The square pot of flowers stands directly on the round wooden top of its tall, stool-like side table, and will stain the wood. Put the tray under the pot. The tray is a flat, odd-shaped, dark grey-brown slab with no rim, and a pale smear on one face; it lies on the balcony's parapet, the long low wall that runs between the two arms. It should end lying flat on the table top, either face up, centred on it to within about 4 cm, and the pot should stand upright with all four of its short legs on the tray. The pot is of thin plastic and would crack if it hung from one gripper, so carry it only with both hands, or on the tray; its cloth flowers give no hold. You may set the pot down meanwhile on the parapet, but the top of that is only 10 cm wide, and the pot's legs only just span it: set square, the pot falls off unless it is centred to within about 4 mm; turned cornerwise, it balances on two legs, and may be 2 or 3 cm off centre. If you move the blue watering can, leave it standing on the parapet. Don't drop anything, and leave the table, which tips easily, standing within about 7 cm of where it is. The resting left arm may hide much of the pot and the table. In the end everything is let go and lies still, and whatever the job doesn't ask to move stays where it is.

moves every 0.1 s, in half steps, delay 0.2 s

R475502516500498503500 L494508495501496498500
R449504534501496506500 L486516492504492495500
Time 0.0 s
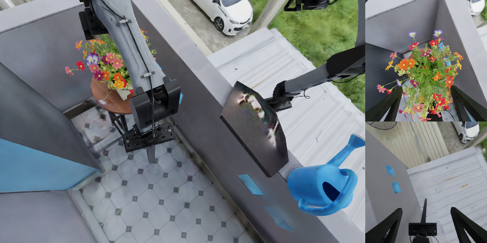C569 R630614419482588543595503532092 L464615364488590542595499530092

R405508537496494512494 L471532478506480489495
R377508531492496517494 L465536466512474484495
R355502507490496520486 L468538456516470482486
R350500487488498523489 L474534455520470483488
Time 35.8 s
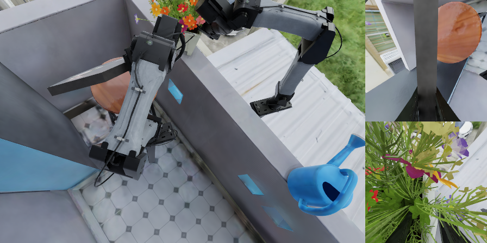C569 R539632404475568569590542491043 L477627342443571541541569440026

L484594555534452525490
L505600564539462524490
L520590553538476523490
L524578535536482522490
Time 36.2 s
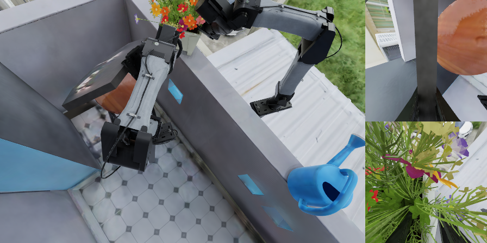C569 R539632404475568569590542491043 L473638350430563535550578462026

L517566518530488520490
L512560507524492521490
L504554495514494521490
L498550489507496520490
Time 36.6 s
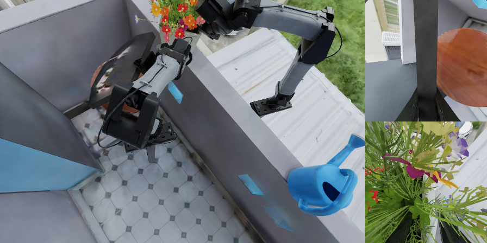C569 R539632404475568569590542491043 L481653363427552544552584486026

L489546482502496521490
L484544478497496520490
L482542474493496522490
L482538474492498521490
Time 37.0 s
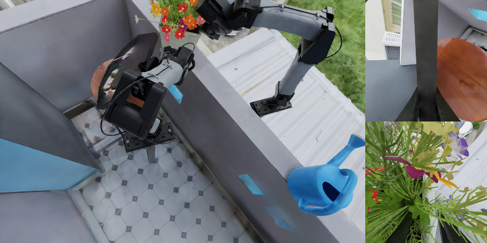C569 R539632404475568569590542491043 L484659365427548548552585494026

L482534474492498521490
L480530473492498521490
L480528473490498520490
L483524472490498517490
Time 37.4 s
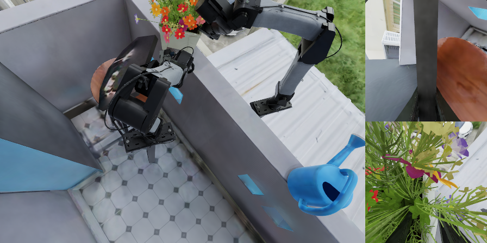C569 R539632404475568569590542491043 L484663366425546548551586496026

L484522471489498514490
L484522471489498514490
L486522472489500514490
L484522471489500514490
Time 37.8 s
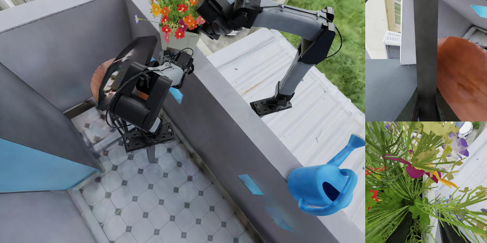C569 R539632404475568569590542491043 L484664366424545547549587496026

L487516478492498511490
L492508487495498506490
L496502495
L497500498
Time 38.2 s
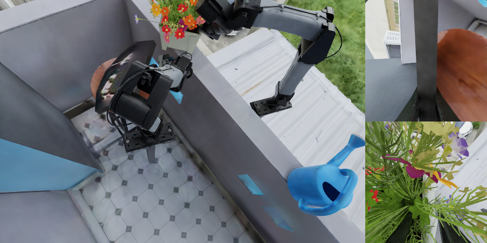C569 R539632404475568569590542491043 L482667363422544545546589492026

hold
hold
hold
hold
